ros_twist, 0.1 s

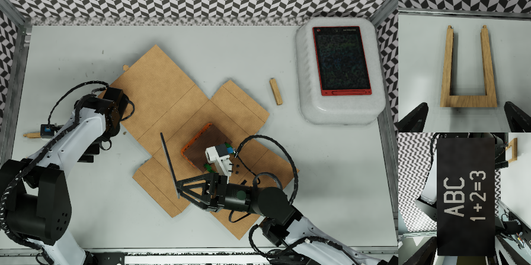R 193 38 215, 17 99 4, -13 6 -99, 68. L 334 356 49, -7 73 -68, 100 8 -1, 89. Camera 155 7 851, 25 -1 -97, -1 -100 1

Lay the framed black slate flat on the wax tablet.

right_twist: {linear: {x: 0.000, y: 0.000, z: 0.000}, angular: {x: 0.00, y: 0.00, z: 0.00}}
right_gripper: {position: 0.053}
left_twist: {linear: {x: -0.003, y: 0.012, z: -0.026}, angular: {x: 0.00, y: 0.00, z: 0.00}}
left_gripper: {position: 0.089}
